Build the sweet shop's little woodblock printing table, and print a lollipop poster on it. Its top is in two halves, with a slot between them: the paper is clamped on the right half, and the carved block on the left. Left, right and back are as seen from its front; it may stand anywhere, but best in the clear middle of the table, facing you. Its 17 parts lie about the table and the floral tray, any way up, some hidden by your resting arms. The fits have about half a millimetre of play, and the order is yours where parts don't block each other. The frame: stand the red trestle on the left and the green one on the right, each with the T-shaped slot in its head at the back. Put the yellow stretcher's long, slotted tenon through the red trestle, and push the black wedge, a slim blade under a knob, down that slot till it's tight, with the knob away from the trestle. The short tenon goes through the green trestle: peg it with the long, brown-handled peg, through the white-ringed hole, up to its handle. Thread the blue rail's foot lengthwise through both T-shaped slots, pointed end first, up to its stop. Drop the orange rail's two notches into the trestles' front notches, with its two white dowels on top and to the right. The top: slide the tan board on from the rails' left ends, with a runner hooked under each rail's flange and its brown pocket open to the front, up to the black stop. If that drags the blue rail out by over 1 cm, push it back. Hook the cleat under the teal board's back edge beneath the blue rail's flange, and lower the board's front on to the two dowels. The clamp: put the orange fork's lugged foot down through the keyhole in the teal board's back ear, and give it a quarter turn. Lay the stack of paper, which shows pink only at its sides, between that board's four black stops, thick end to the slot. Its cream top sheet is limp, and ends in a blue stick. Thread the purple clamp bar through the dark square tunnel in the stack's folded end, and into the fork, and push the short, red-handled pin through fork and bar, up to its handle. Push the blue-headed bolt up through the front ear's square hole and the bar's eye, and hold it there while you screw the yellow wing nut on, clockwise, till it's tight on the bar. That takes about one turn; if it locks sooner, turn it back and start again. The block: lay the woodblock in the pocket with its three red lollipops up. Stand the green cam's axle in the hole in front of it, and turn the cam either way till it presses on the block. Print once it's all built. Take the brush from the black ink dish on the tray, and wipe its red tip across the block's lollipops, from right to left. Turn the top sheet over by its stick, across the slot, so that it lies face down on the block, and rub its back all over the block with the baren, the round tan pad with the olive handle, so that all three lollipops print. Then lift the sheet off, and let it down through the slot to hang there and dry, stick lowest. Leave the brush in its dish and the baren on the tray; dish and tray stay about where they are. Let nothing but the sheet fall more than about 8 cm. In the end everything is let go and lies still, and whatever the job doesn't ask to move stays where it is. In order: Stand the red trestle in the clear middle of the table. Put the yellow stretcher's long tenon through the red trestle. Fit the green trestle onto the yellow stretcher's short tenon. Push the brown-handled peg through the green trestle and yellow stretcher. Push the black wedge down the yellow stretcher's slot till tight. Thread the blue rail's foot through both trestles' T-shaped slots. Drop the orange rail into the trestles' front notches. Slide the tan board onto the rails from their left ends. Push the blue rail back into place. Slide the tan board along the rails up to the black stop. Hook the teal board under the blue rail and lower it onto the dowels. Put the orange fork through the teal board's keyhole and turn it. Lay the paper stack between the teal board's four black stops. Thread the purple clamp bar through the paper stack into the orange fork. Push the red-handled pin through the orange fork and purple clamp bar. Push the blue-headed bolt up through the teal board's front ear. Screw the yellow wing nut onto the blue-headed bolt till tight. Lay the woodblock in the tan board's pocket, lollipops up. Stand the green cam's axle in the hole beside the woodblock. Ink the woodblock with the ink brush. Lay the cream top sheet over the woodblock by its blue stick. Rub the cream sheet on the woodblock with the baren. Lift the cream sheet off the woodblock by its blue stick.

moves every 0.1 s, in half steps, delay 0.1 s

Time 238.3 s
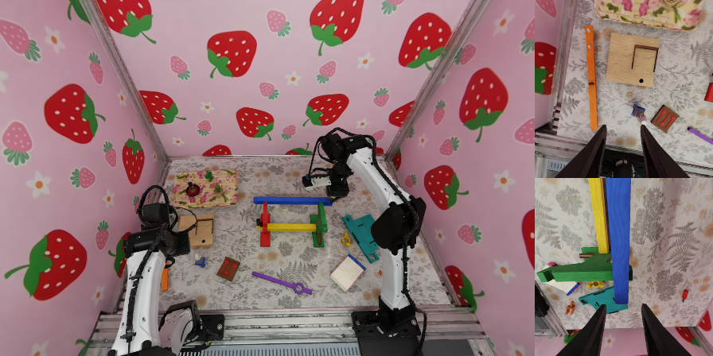C550 R559679376497600501502499600047 L429684331494592538598498521045

R502500494 L444556510516502503500
R502500494 L462540515514506502500
R503500497 L460536526517508504500
R501500496 L453536537519508505500
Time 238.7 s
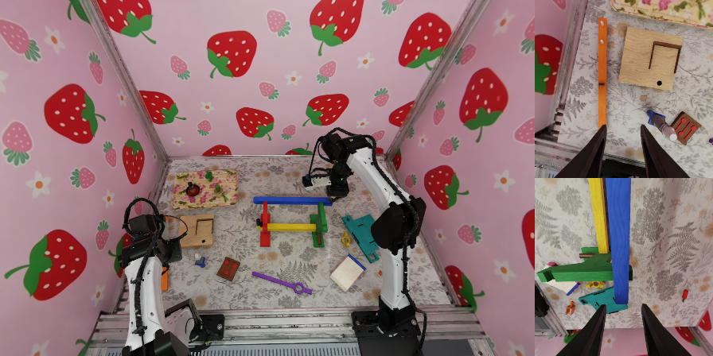C550 R559679376497600501502499600047 L420692330490591540597500524045

R501500496 L443548536516506506500
R502500494 L456542534513506503500
R501500496 L467532540513508503500
R501500496 L471524544515508504500
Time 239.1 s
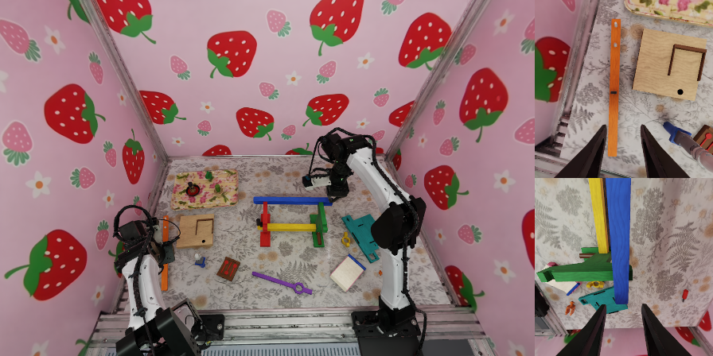C550 R559679376497600501502499600047 L411699332487590542597502526045

R503500497 L475526542512508502500
R502500494 L480528533510506501500
R502500494 L486522530510506501500
R501500496 L489518525508504499500
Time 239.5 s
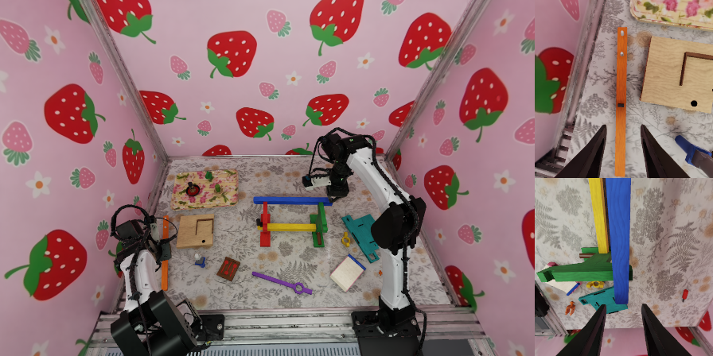C550 R559679376497600501502499600047 L406702336486588544597503525045

R501500496 L493518523508504499500
R502500494 L493518520507504498500
R504500495 L495518519507504498500
R501500496 L495520519505504497500
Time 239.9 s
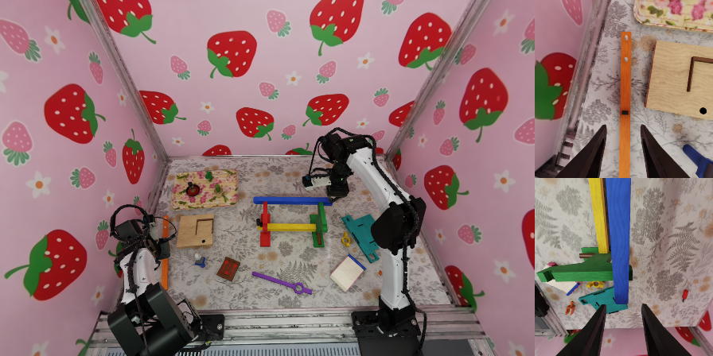C550 R559679376497600501502499600047 L404704338484588545597504525045

R501500496 L500518516507504495500
R502500494 L504514514507504495500
R501500496 L507510511507504495500
R501500496 L508510509504504495500
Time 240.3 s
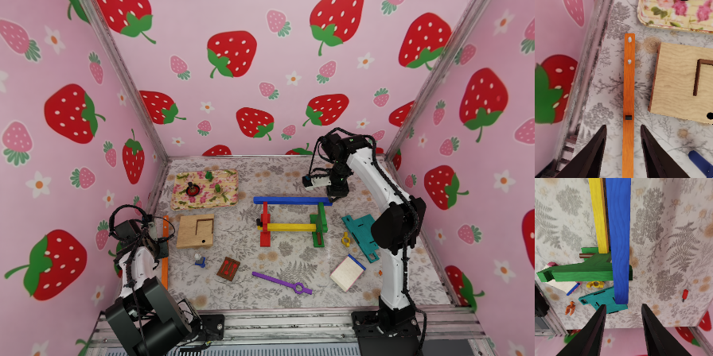C550 R559679376497600501502499600047 L403704339484587546597505525045

R501500496 L510512506504504495500
R502500494 L510512506502504494500
R504500495 L509510505502504494500
R501500496 L506504505
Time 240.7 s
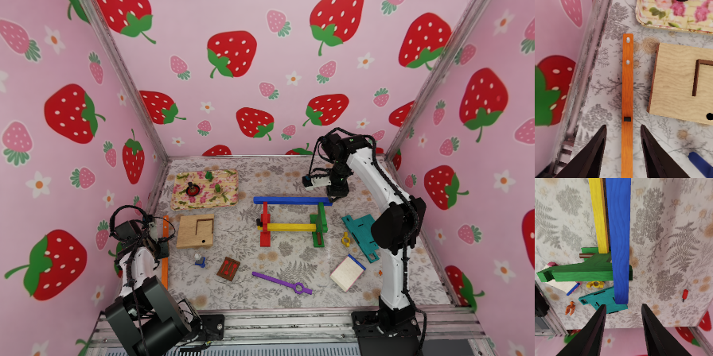C550 R559679376497600501502499600047 L403706339486587547597503524045

R501500496 L503502503
R501500496
R501500496
R503500497
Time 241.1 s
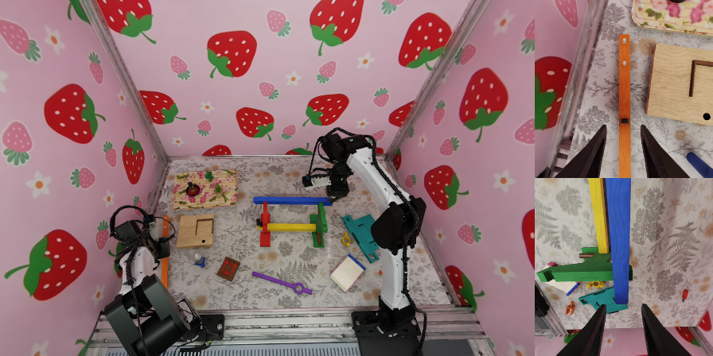C550 R559679376497600501502499600047 L404706340487587548597502523045

R501500496
R501500496
R502500494 L499518510
R502500494 L499534520
R501500496 L499540523
R503500497 L495534525
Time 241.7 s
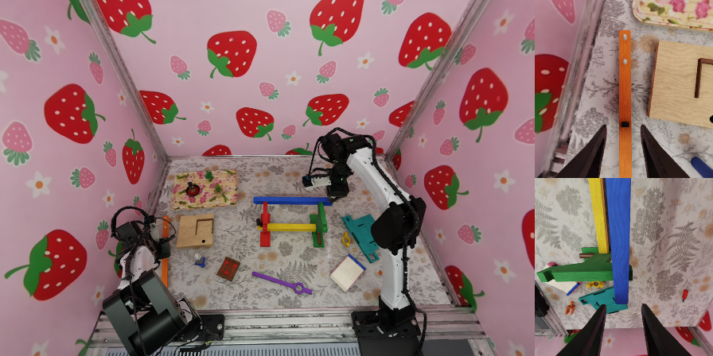C550 R559679376497600501502499600047 L404711341489588546597500523045

R501500496 L492520528506498505500
R501500496 L491514526505496507500
R501500496 L493512520503496505500
R501500496 L494508516502496504500
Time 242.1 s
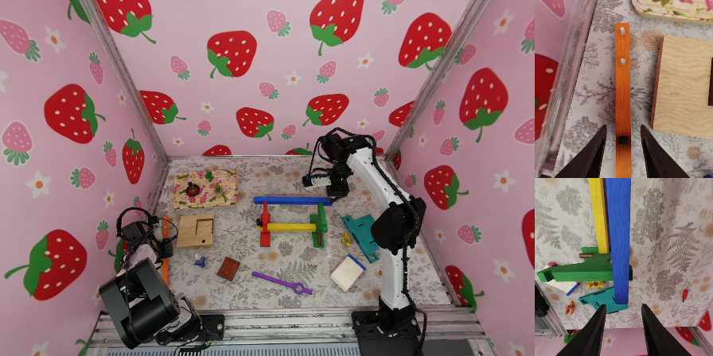C550 R559679376497600501502499600047 L404715344488587548597501522045

R502500494 L494510513
R502500494 L495512512
R503500497 L497516513
R501500496 L497514510
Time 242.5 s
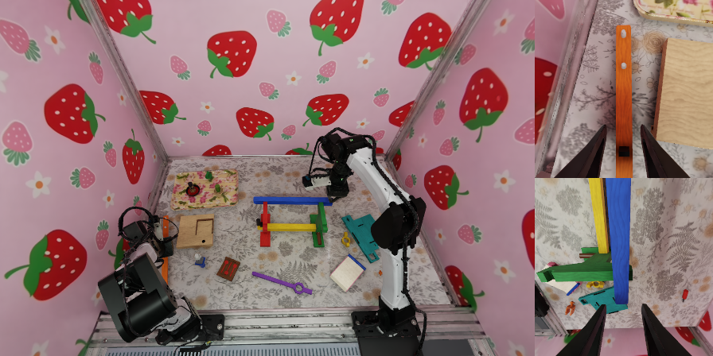C550 R559679376497600501502499600047 L403716345488587548597501523045

R501500496 L498508509
R502500494 L498502506
R502500494 L499500504
R501500496
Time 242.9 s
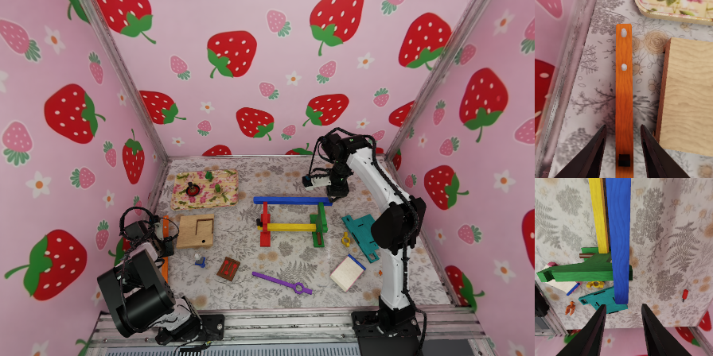C550 R559679376497600501502499600047 L402717346488586549597501523045

R503500497
R502500494
R501500496
R501500496
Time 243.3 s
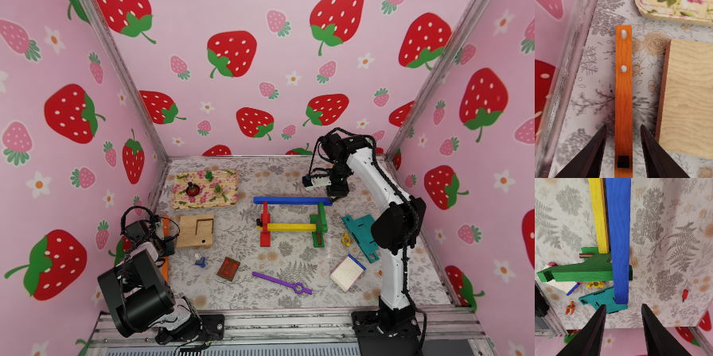C550 R559679376497600501502499600047 L403717346486587548597502524045

R501500496
R501500496
R501500496
R501500496
R502500494
R502500494 L500500500500500500460
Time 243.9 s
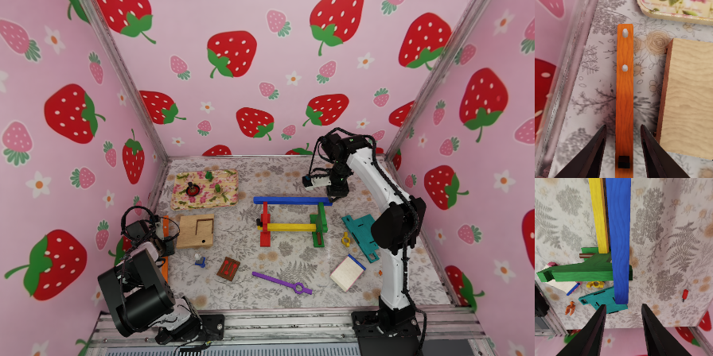C550 R559679376497600501502499600047 L402717346486587548597502524045

R501500496 L500500500500500500460
R501500496 L500500500500500500477
R502500494 L500500500500500500481
R501500496 L500500500500500500481
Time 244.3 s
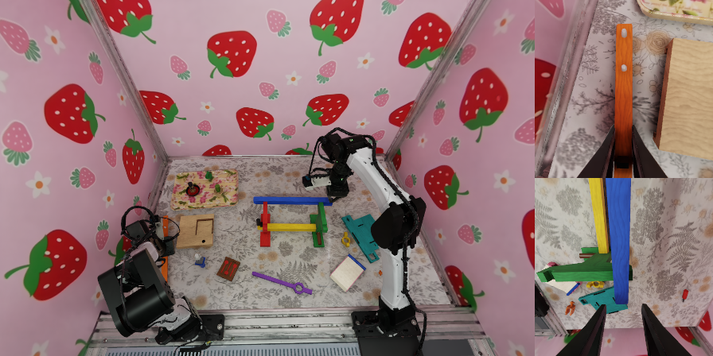C550 R559679376497600501502499600047 L402718346486587548597502524020

R501500496 L500500500500500500481
R501500496 L500484500
R504500495 L499468502
R502500494 L499454502
R501500496 L499440502
R503500497 L498446506
R502500494 L497462503
